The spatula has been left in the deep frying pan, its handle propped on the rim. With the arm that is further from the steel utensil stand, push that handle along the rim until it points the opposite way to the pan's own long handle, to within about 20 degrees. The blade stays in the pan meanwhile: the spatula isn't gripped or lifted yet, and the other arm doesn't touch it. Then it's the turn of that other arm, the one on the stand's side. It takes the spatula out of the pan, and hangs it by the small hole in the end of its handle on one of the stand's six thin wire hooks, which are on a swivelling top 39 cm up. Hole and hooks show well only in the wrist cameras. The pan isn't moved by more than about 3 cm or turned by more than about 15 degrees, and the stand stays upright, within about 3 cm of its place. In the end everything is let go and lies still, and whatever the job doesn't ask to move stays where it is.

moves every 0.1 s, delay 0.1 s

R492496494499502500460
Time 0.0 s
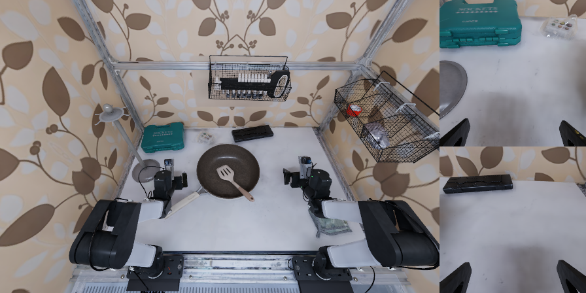C550 R589676361492540591599498510096 L446682359496551586600500504095

R485491488498503500460
R476485479496505500460
R475481474496508501460
R481487474494510501460
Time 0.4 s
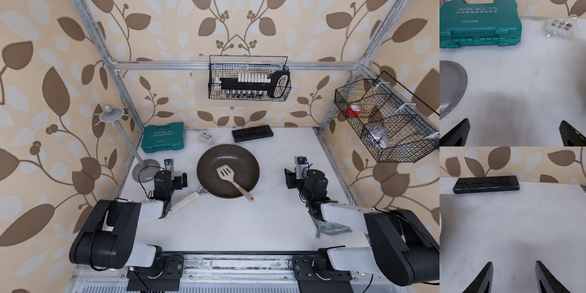C550 R580670357491540591599497511027 L446682359496551586600500504095

R484493474491513500474
R485494474490514500490
R483487475492514500500
R484483474494515500500
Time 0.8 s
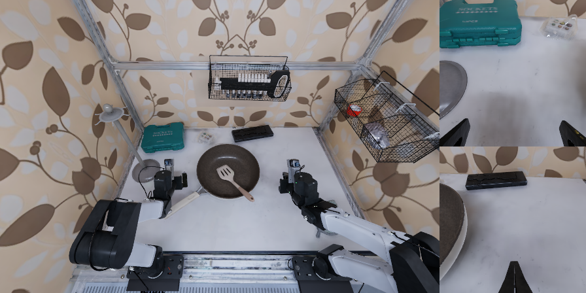C550 R569667348495547588600498507000 L446682359496551586600500504095

R485483473494516500500
R485485473493516499500
R486484472494517499500
R487484472494517499500
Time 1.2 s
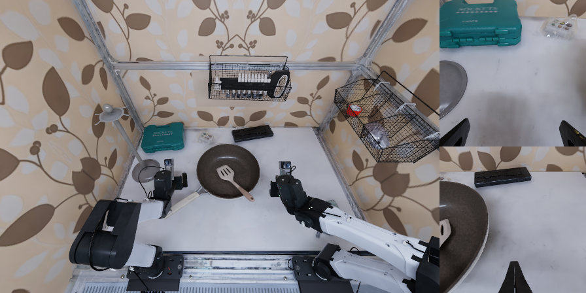C550 R559661341501552586600499500000 L446682359496551586600500504095

R488488472494517498500
R489490471494517498500
R488489470495517498500
R488488471496517498500
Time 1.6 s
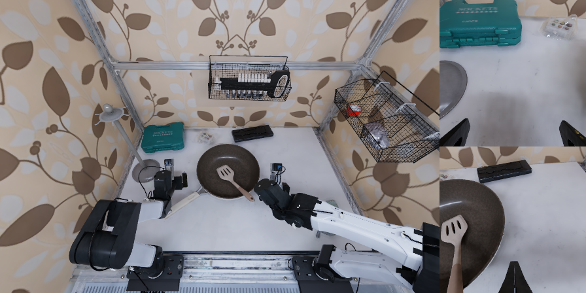C550 R548657332508558581600499491000 L446682359496551586600500504095

R488489471496517498500
R488490471497517498500
R489491470497516497500
R488493471497516497500
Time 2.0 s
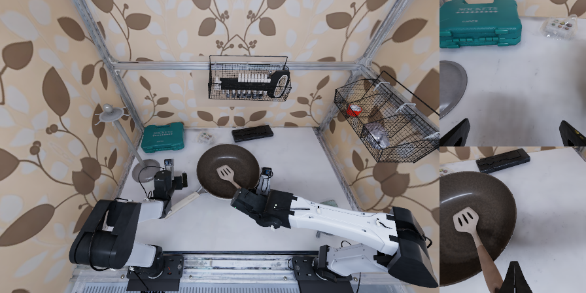C550 R536655324515563576598501480000 L446682359496551586600500504095

R487495471497516497500
R487498472497516497500
R486507475496517497500
R488512480495517497500
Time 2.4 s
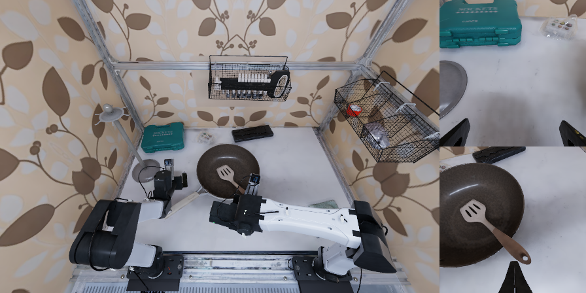C550 R525655316523566572595502468000 L446682359496551586600500504095

R491514484495516497500
R499509488497513496500
R504507495498511496500
R507506501498510496500
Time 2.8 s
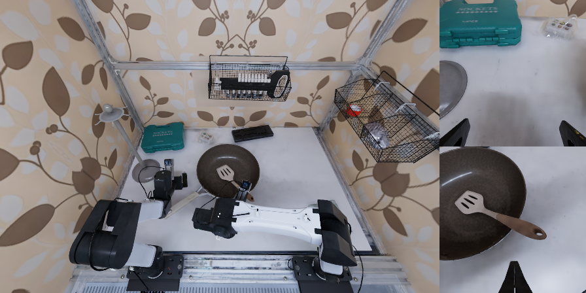C550 R520661314531569565589502455000 L446682359496551586600500504095

R508506505499509495500
R508506506499508495500
R509505507499507494500
R509503506499506494500
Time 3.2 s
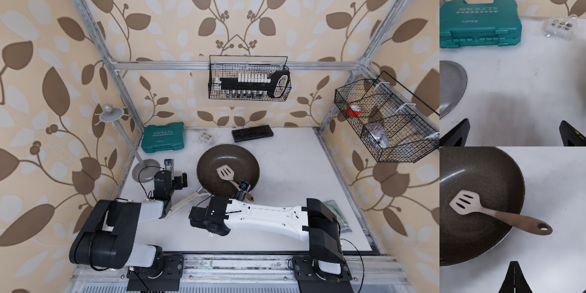C550 R518664315535570562586503449000 L446682359496551586600500504095

R508502505499505494500
R509502504499505494500
R509502504499505494500
R510500503499504494500
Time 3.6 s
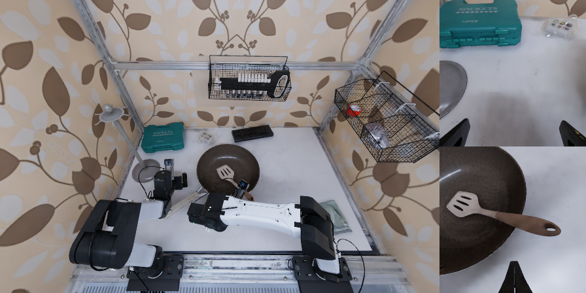C550 R517666317537571560584503445000 L446682359496551586600500504095

R511498501499502493500
R511497500499501493500
R511496499499501493500
R511496499499501493500
R511496499499501493500
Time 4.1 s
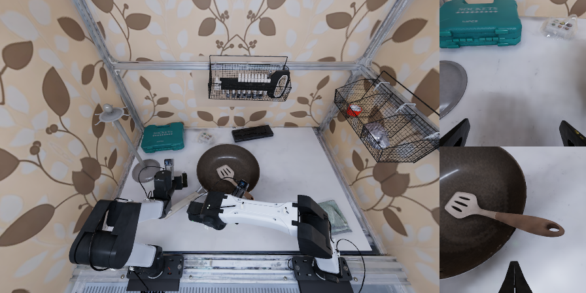C550 R518666318538571559583503444000 L446682359496551586600500504095

R510497500500501494500
R508498500500501495500
R506498500500500496500
R503498501
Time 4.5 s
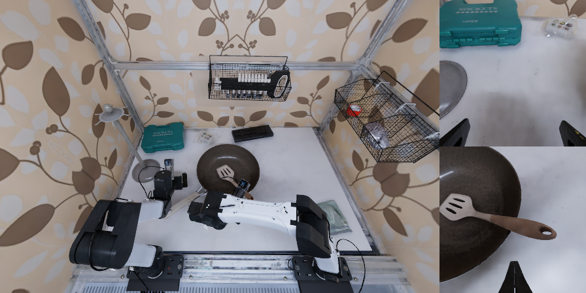C550 R520666317542570558582498443000 L446682359496551586600500504095

R501498501
hold
hold
hold
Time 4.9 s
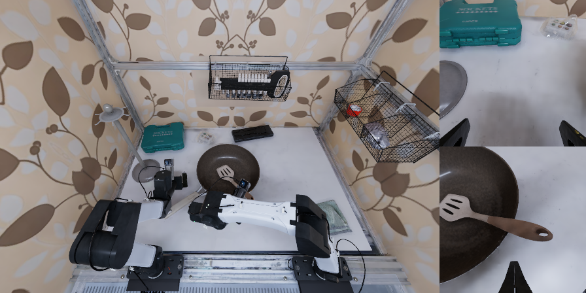C550 R520666317542570558582497443000 L446682359496551586600500504095

hold
R500506502
R501513503
R504524506500501501500
R507533509
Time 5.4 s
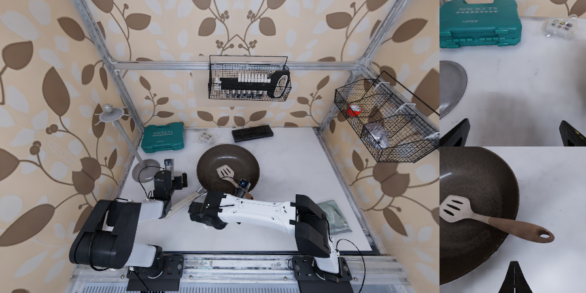C550 R521668318543569558582497443000 L446682359496551586600500504095

R514530513
R518525515500498503500
R522514516500494504500
R521500517500490507500
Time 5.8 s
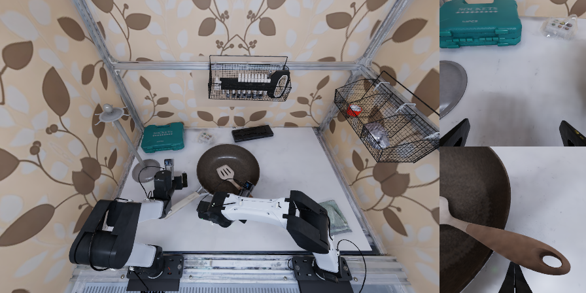C550 R530679321548568555581491442000 L446682359496551586600500504095

R520490522501487509500
R520489526501485509500
R520493531501484507500
R519495534501483506500
